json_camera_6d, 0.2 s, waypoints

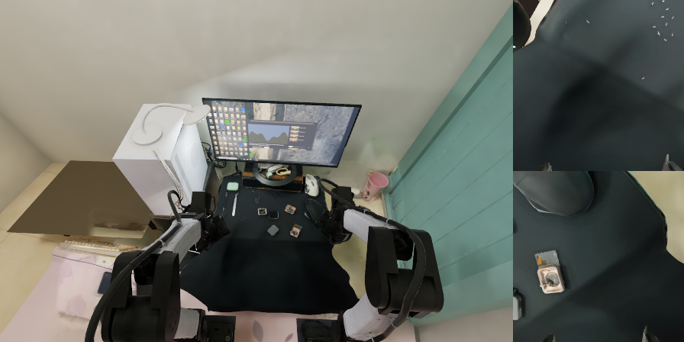R 249 215 843, -3 39 92, 74 62 -24, 50. L -134 224 812, 18 36 92, 85 -53 4, 60. Camera 930, -1 -63 -78
{"right": {"position": [0.249, 0.215, 0.843], "rotation": [0.667, -0.679, 0.306, 0.745, 0.624, -0.237], "gripper": 0.050}, "left": {"position": [-0.134, 0.224, 0.812], "rotation": [-0.496, -0.772, 0.397, 0.850, -0.526, 0.040], "gripper": 0.060}}

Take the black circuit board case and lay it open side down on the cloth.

{"right": {"position": [0.259, 0.205, 0.832], "rotation": [0.632, -0.717, 0.293, 0.772, 0.614, -0.165], "gripper": 0.051}, "left": {"position": [-0.134, 0.224, 0.812], "rotation": [-0.496, -0.772, 0.397, 0.850, -0.526, 0.040], "gripper": 0.060}}
